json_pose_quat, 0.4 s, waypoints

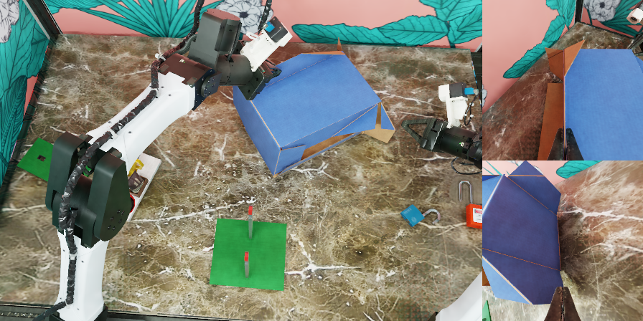R 466 -317 73, 57 69 -44, 31 -68 -67, 0. L 514 -17 184, 44 -70 -56, -85 -53 0, 2. Camera -3 3 873, 41 5 -91, 6 -100 -2
{"right": {"position": [0.466, -0.317, 0.073], "rotation": [0.401, -0.848, -0.018, -0.345], "gripper": 0.000}, "left": {"position": [0.514, -0.017, 0.184], "rotation": [0.225, 0.772, -0.430, 0.410], "gripper": 0.002}}

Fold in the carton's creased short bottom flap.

{"right": {"position": [0.466, -0.317, 0.057], "rotation": [0.401, -0.854, -0.003, -0.332]}, "left": {"position": [0.513, -0.020, 0.184], "rotation": [0.228, 0.771, -0.433, 0.408], "gripper": 0.000}}
